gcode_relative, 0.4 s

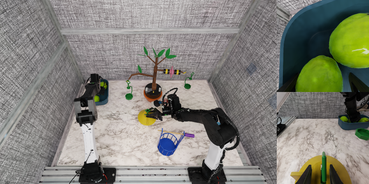R 328 13 128, 2 96 -27, 100 -2 1, 32. L 598 423 42, 53 27 -80, 4 -95 -30, 84. Camera -123 70 887, 64 0 -77, 0 -100 -1

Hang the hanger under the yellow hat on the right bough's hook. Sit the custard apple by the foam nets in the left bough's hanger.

T1 G91 G1 X0.7 Y0.4 Z0.2 A0.0 B0.0 C0.0 S31.5
T2 G91 G1 X0.9 Y0.4 Z1.6 A0.2 B-0.2 C0.1 S83.5
